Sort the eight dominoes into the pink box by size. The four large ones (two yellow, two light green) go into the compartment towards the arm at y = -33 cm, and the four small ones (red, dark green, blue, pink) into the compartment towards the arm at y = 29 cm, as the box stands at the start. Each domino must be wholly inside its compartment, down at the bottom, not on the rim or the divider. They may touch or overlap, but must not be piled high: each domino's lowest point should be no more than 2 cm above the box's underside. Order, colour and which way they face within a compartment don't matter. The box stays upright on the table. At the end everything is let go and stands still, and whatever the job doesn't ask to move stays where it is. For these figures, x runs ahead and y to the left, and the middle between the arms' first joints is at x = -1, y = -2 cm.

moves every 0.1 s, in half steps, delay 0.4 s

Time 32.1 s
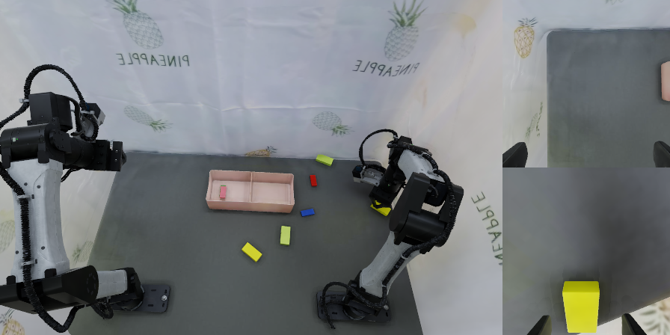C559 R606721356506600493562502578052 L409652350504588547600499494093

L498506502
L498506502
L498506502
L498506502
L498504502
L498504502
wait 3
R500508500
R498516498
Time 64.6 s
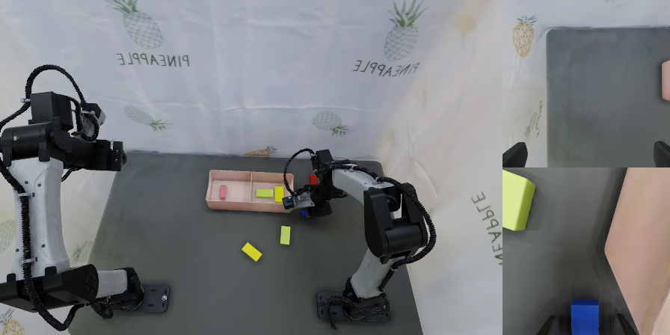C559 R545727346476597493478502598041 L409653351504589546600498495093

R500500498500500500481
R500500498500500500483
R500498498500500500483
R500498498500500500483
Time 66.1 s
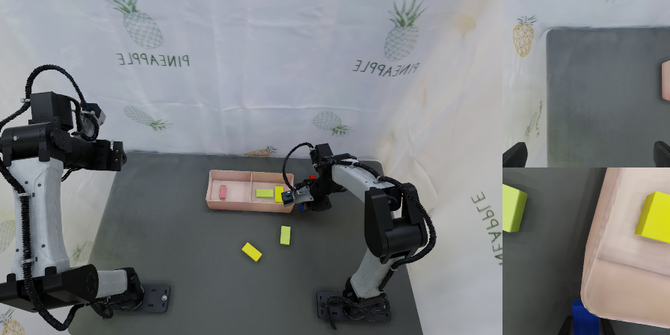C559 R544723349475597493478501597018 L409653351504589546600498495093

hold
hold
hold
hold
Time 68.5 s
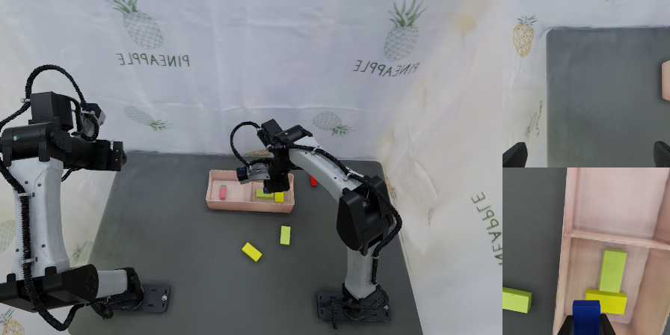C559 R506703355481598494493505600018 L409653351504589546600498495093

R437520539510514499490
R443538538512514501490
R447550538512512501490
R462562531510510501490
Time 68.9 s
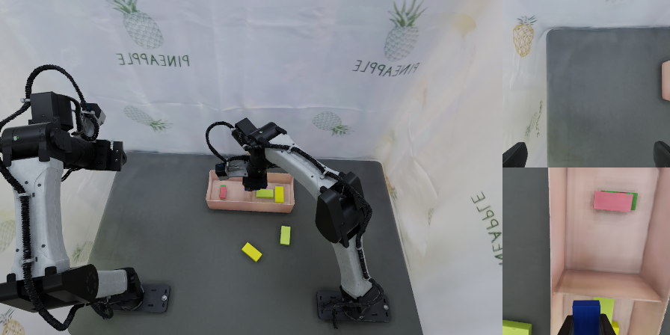C559 R494703358481598496498504600018 L409653351504589546600498495093

R472562530510506501490
R486556525510506501490
R494544521510504501490
R497544516508502499490
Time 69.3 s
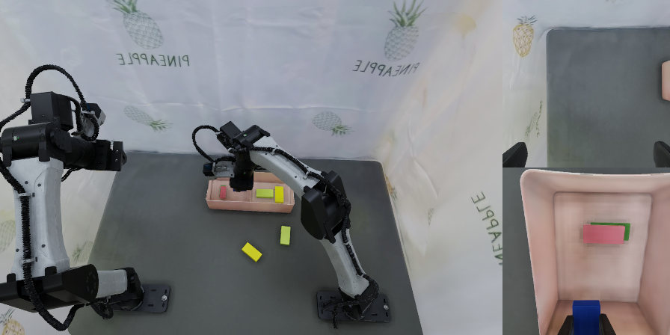C559 R487711359483598496503505600018 L409653351504589546600498495093

R499542516508502499490
R499540516508500499490
R501542514506500498490
R501538514506500498490
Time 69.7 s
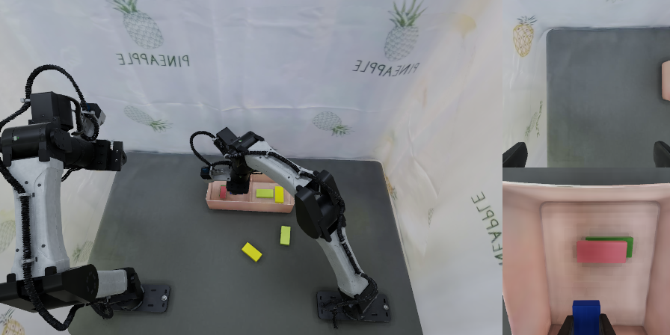C559 R486716360482598497505504600018 L409653351504589546600498495093

R501538514506500498490
R503540512506500498490
R503540512506500498490
R503536512506500498490
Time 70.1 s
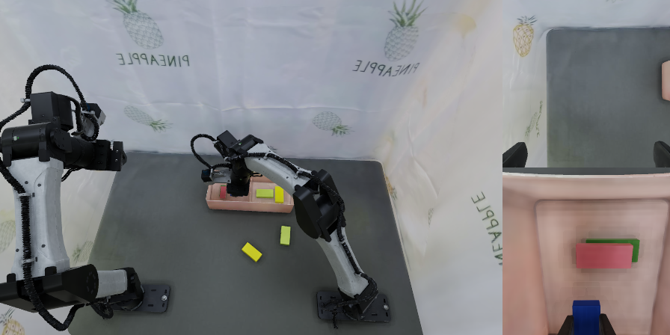C559 R486719360482598496505505600018 L409653351504589546600498495093

R501530514508500497490
R501524514508500499490
R503522512508500499490
R503520512508500499490
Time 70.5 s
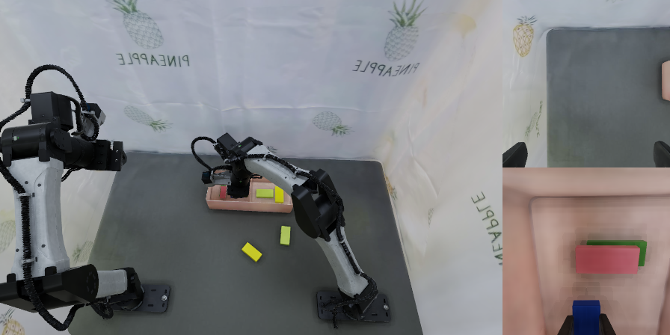C559 R486722359483598496505505600018 L409653351504589546600498495093

R501516514508500499490
R499508514508500499490
R499504512
R500504506
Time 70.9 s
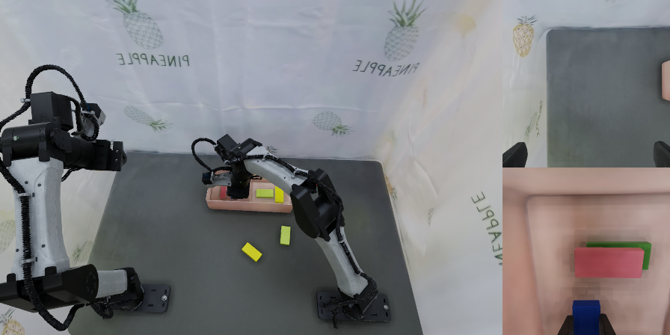C559 R486724359484599496505505600018 L409653351504589546600498495093

R502504502
hold
hold
hold
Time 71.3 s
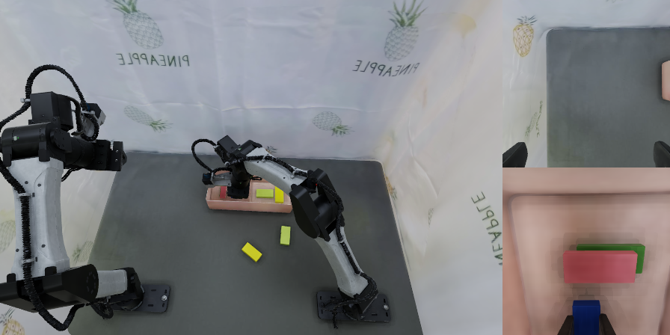C559 R486724361483599499505502600018 L409653351504589546600498495093

R502502498498500500514
R502500498498500500507
R502474498498500500506
R500444498
R498420496498502504500
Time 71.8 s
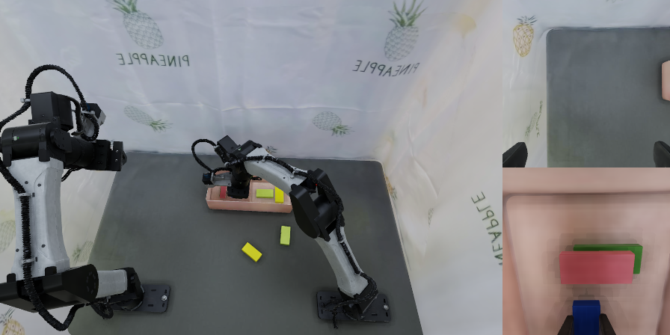C559 R486725361483599500505501600019 L409653351504589546600498495093

R496400494497504508500
R490392497501510518508
R482378501506516530508
R487368487511524537514
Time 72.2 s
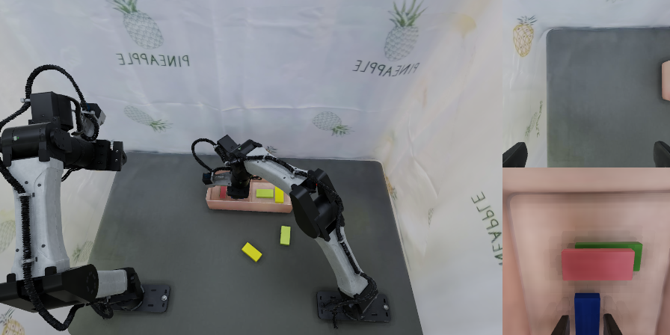C559 R486721362483599500505501600025 L409653351504589546600498495093

R494358468515530543510
R504384448513532539514
R504412442513532537509
R499442436510528529505
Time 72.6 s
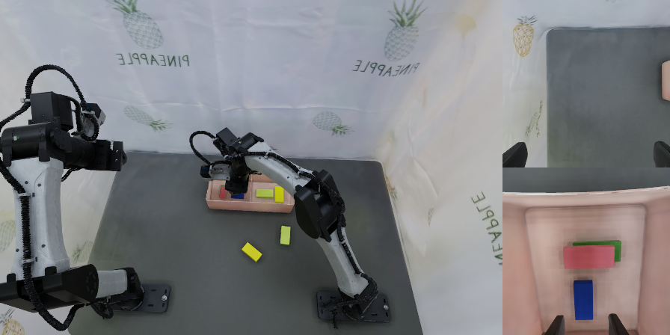C559 R485713361479598502510500600037 L409653351504589546600498495093

R499460434508528525500
R501466440510528521500
R506468445509530517500
R506474451511532513500
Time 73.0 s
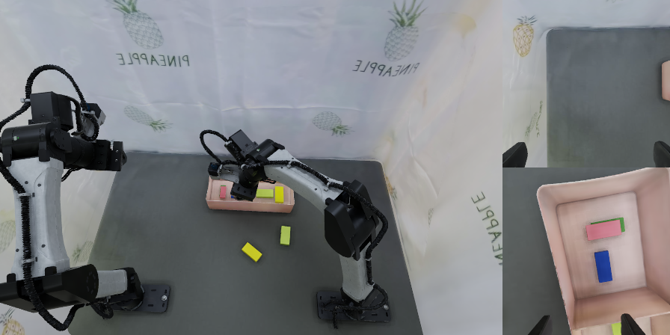C559 R491703350471595509524498597050 L409653351504589546600498495093

R507484453509532511500
R511500453506532506500
R513508457504532504500
R511512461502532500500
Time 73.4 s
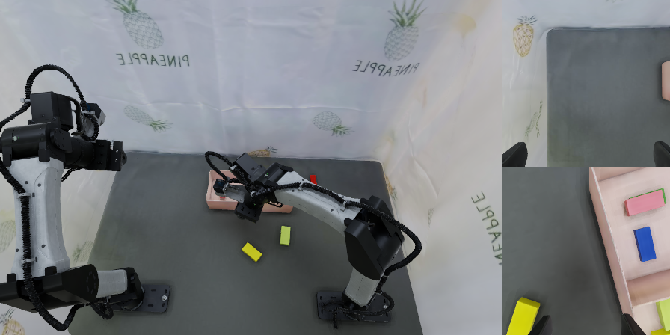C559 R494705337470595511534500594051 L409653351504589546600498495093

R511514461500532498500
R502498480504526504500
R502498480502524504500
R501498482502522504500
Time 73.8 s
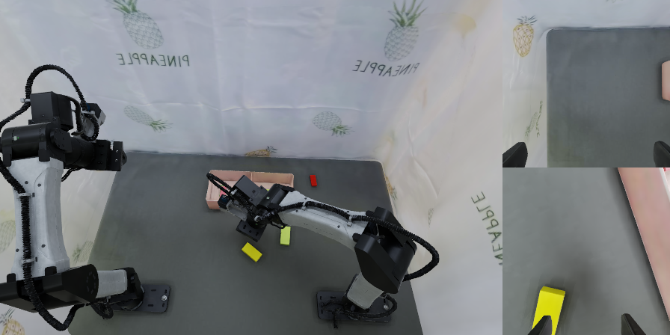C559 R498712326477597511544501590051 L409653351504589546600498495093

R498498478500522502500
R495492488502516504500
R497492492502516504500
R501498492502514502500
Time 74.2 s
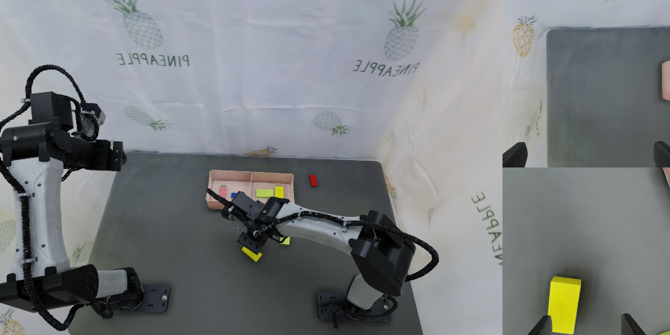C559 R500717320483598510553501585051 L409653351504589546600498495093

R501500490502512500500
R499500490502510502500
R500500494502510502500
R502502494502510500500
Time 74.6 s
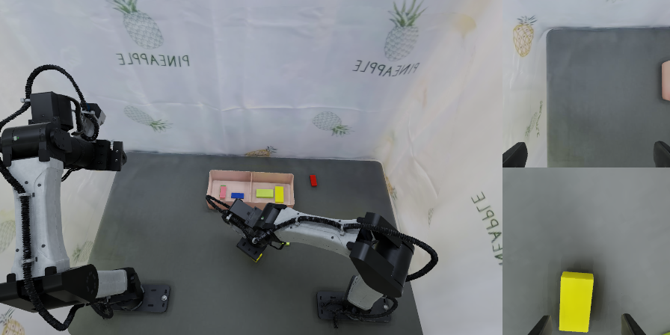C559 R501719317485598509558502582051 L409653351504589546600498495093

R498502494502510500500
R498502496502510502500
R498502498502508502500
R500500504504506502500
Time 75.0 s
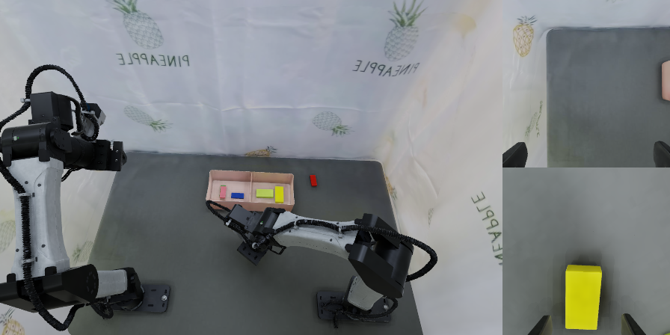C559 R501721314487599508560502580051 L409653351504589546600498495093

R496494506504506502500
R494494506504504502500
R494494506
R494494506
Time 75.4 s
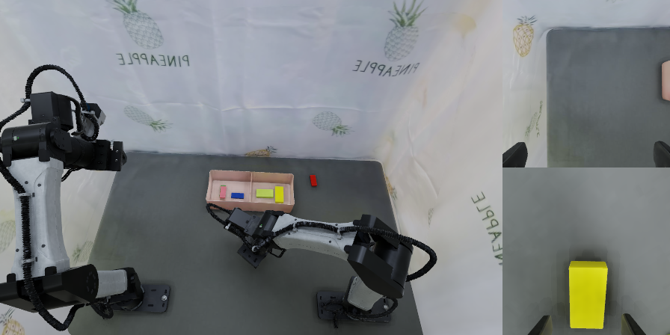C559 R502722313487599508562502579051 L409653351504589546600498495093

R494494506
R494494504
R494494504
R494494502
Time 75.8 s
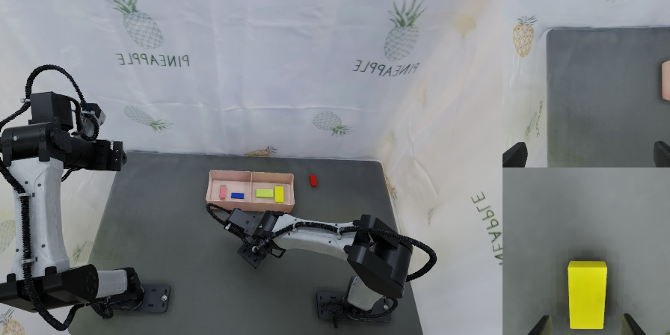C559 R502722313488599508563502578051 L409653351504589546600499495093

R494494502
R494494502
R496494502
R496494502
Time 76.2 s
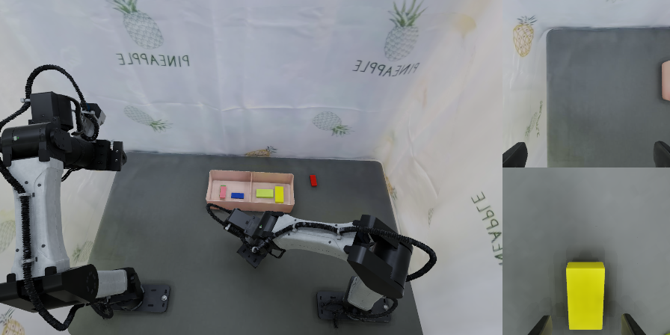C559 R502722313488599509563501577051 L409653351504589546600499495093

R496494502
R496494502
R496494502
R496496502
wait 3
R498508500
R498516502
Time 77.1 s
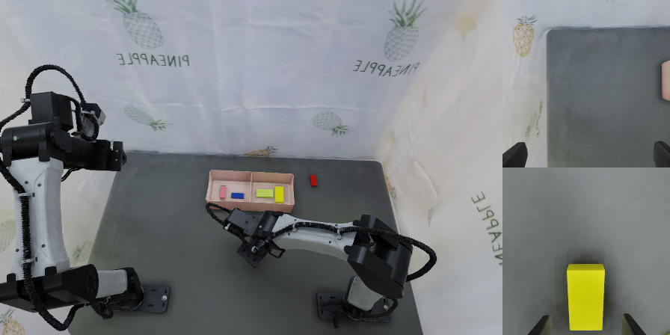C559 R501721314487599510563501577051 L409653351504589546600499495093

R498522502
R502528500
R506534498
R510540495498500494500
R514544495496500494500
R518540493495500492500
R519536491495500492500
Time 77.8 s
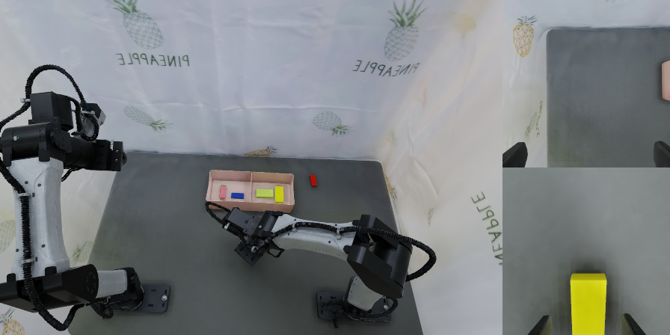C559 R499721315484598511563502577051 L409653351504589546600499495093

R519530491495500492500
R521528490495500492500
R521528490495500492500
R523528490495500490500
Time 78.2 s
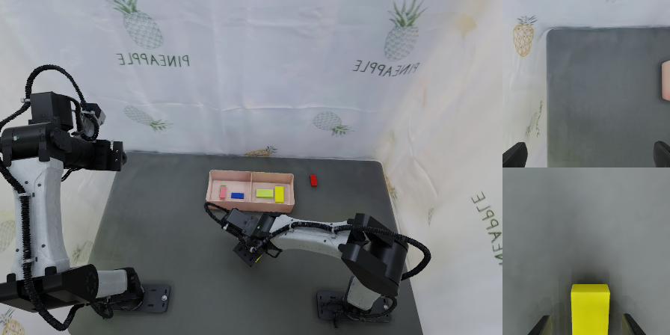C559 R498723315483598511563502577051 L409653351504589546600499495093

R519524491495500492500
R512514495
R506506498
hold
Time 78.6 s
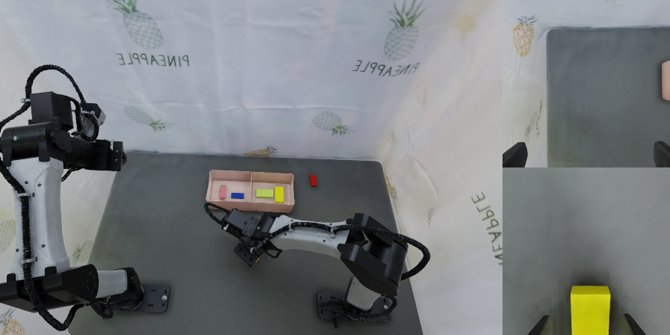C559 R499725315484598511563502577051 L409653351504589546600499495093

hold
hold
R500500500500500500460
R500500500500500500460
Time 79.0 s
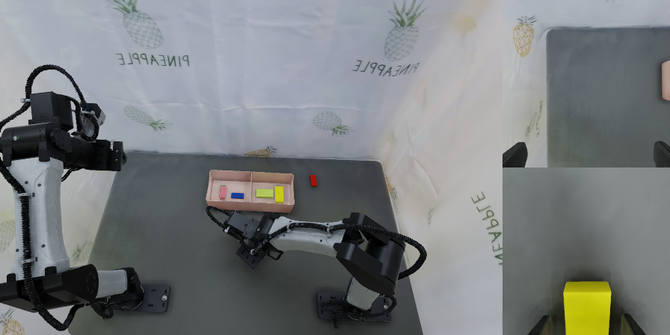C559 R500727314486599510563501577051 L409653351504589546600499495093

R500500500500500500468
R500500500500500500473
R500500500500500500473
R500500500500500500473
R488478505
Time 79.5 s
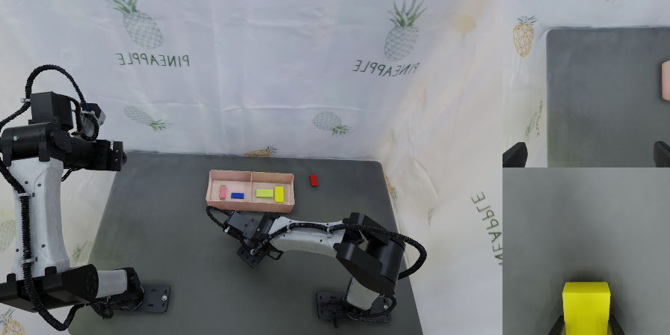C559 R500727314486599510563501577028 L409653351504589546600499495093

R477456512
R477456512
R483464509
R500484500
R508490495498500494490
R502490500
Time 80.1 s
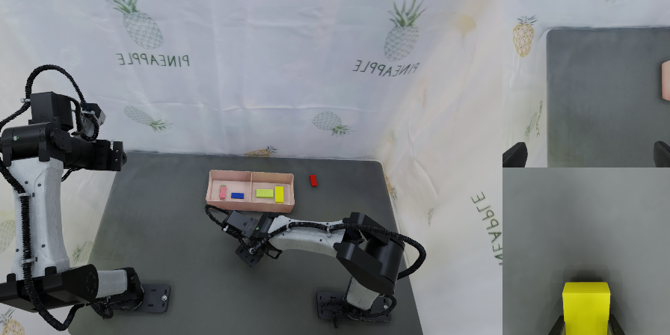C559 R497724316484598511563502577028 L409653351504589546600499495093

R496490502
R496494502
hold
hold
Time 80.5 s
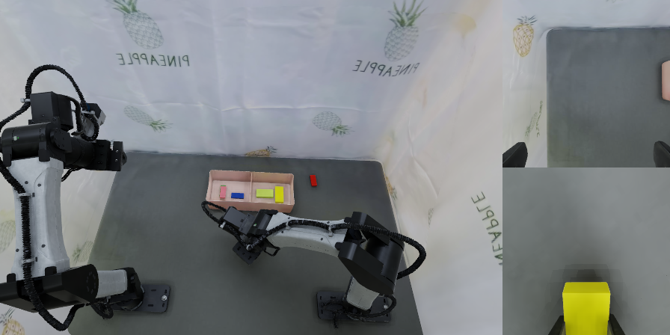C559 R498722315486599510563501577028 L409653351504589546600499495093

hold
R504484526507512508490
R510468547511524513490
R515454567519534517490
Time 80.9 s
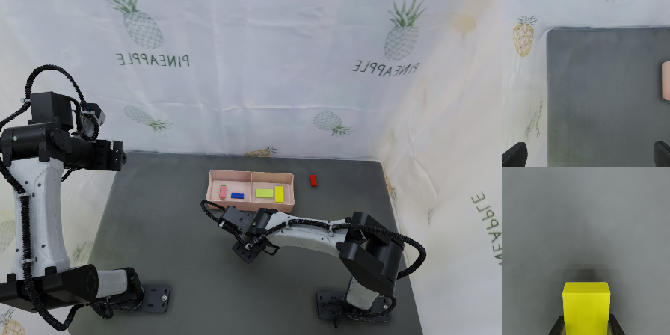C559 R498721315486599510563501577028 L409653351504589546600499495093

R520440579525542518490
R526432578525544514490
R534432578525548510490
R534430582519552507490
R536426582514554505490
R534428580506554504490
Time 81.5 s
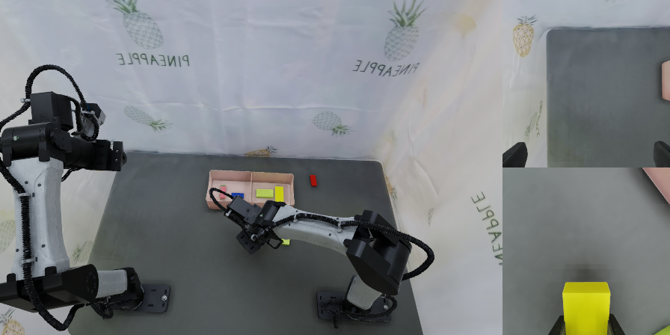C559 R501717325485597518575499566028 L409653351504589546600499495093

R534440576500552500490
R536468574492550497490
R537494571485548493490
R535518568479548494490
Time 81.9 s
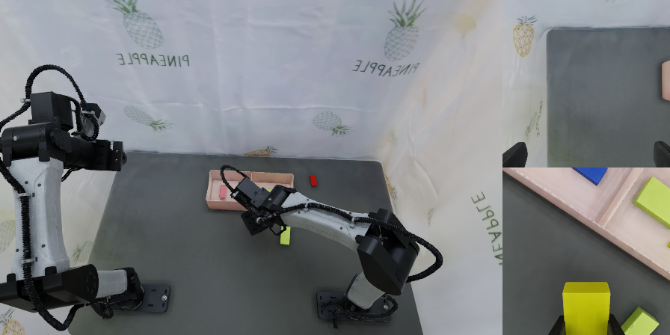C559 R505706338487595528589498545028 L409653351504589546600499495093

R531528564478546496490
R516540559480542501490
R504550550482540507490
R498538526488528507490
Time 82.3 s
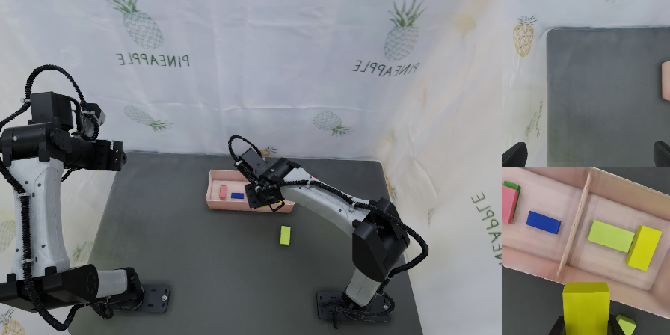C559 R509702352495596527597499522028 L409653351504589546600499495093

R493540517492520507490
R489538515496514506490
R487542519499512508490
R489546517498510506490
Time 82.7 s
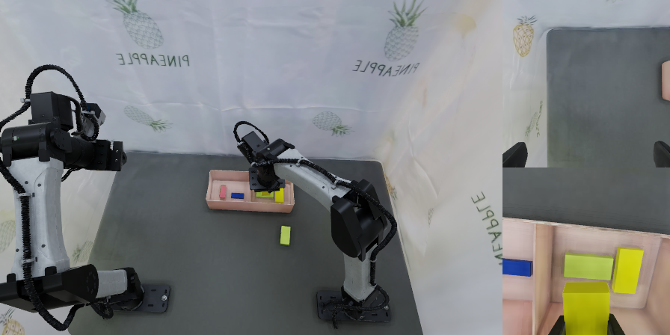C559 R512709362500598520600499503028 L409653351504589546600499495093

R491540515501508508490
R493536509500506506490
R496536502498506506490
R500540498496504504490
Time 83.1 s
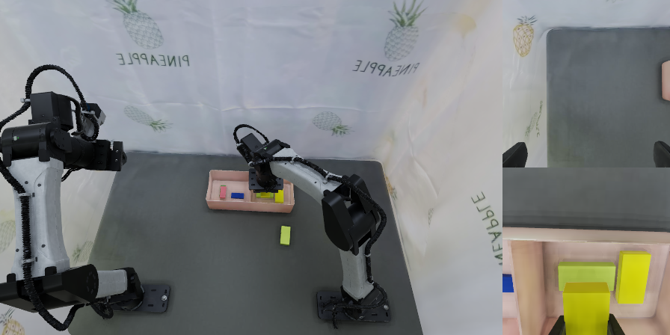C559 R512714363502598517600498499028 L409653351504589546600499495093

R502542496496504502490
R502542496496504502490
R502540496496504502490
R500534498496504502490
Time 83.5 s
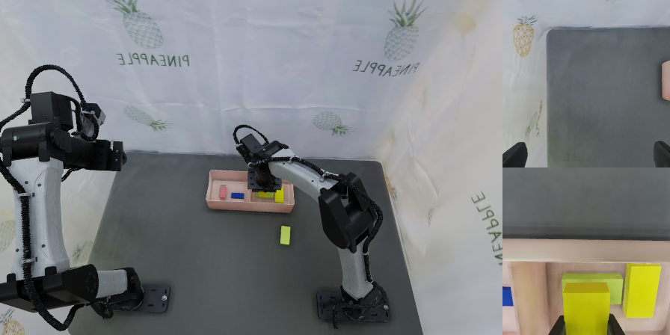C559 R511716364501598518600500498028 L409653351504589546600499495093

R500528498496504502490
R500524498498504502490
R500520498498504504490
R500518498498504504490
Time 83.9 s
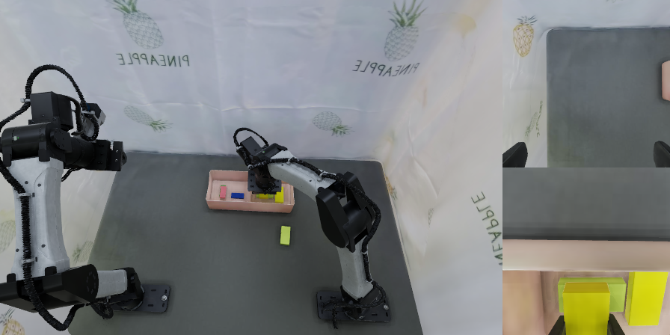C559 R511719364501598518600499498028 L409653351504589546600499495093

R502520498
R502516496
R500512498
R498506500
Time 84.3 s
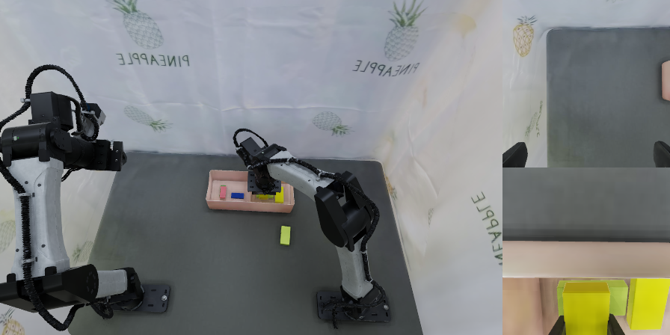C559 R511720364501598518600499498028 L409653351504589546600499495093

hold
hold
hold
hold
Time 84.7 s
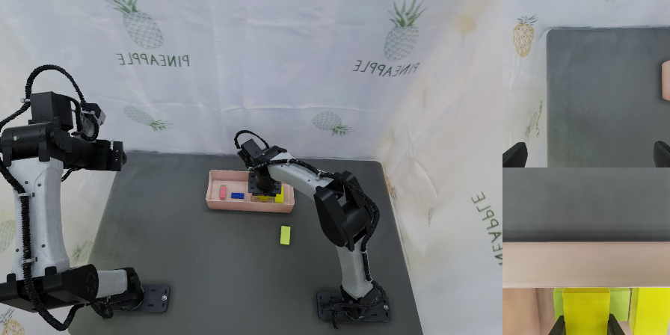C559 R511722363500599517600500496028 L409653351504589546600499495093

R502500498500500498514
R502500498500500498507
R508472497500500498505
R512444497
R523422484498500496500
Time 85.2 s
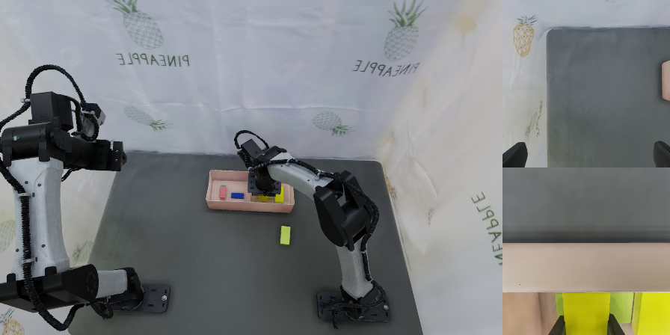C559 R511722364500599517600501496028 L409653351504589546600499495093

R532400474498502494500
R535386455506502500508
R534374443514504503508
R537392429516504505514
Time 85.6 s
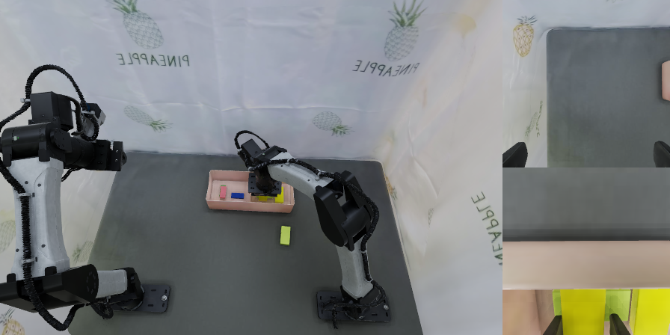C559 R512721363501599515600499495034 L409653351504589546600499495093

R540422419514504501509
R539454411510504495505
R535466411510504495500
R532476417516506499500
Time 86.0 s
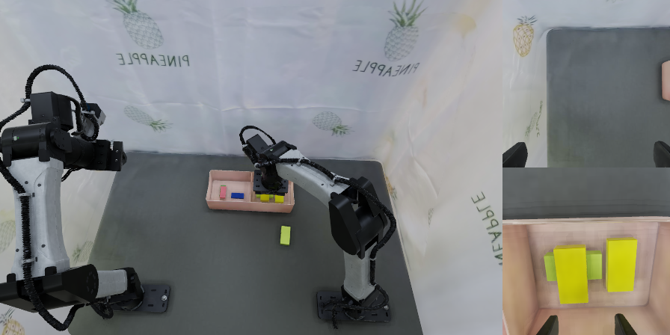C559 R516707357499598518600502493046 L409653351504589546600499495093

R528484424520506504500
R520506440523508506500
R511524461523508508500
R506534479518508505500
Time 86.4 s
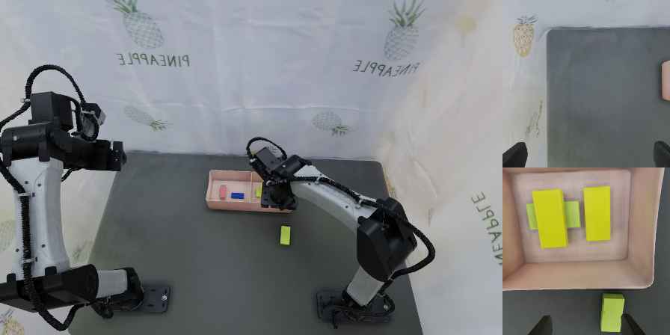C559 R522705342500598518600501492050 L409653351504589546600499495093

R507530491516506503500
R502518502516504503500
R499502508516502503500
R497498508516500503500
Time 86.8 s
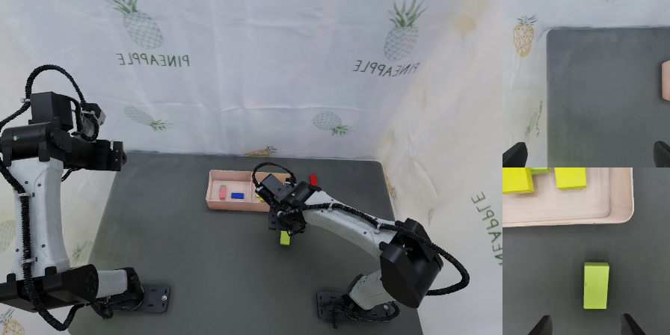C559 R526712329501598519599501489050 L409653351504589546600499495093

R499498508514500501500
R502502504512500499500
R502500506512500499500
R502500506512500499500
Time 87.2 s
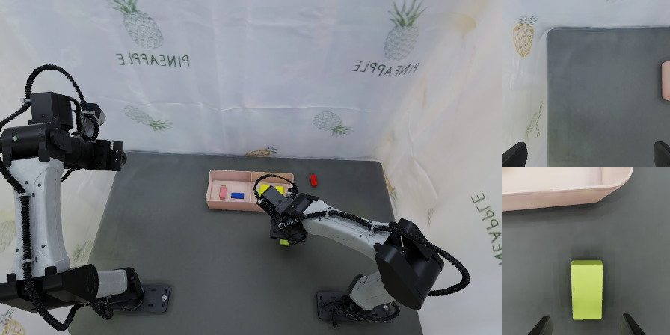C559 R527718328502598520599501487050 L409653351504589546600499495093

R502502506512498497500
R502502504512498497500
R502502504512498497500
R502498506510500497500
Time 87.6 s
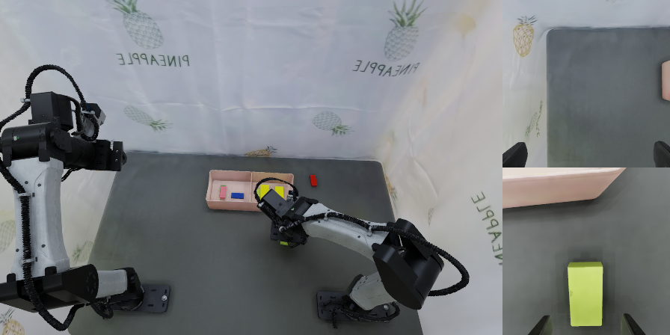C559 R528720327502598520599501486050 L409653351504589546600499495093

R501492508510500497500
R499490510510498497500
R501490510510498497500
R501490510510498497500
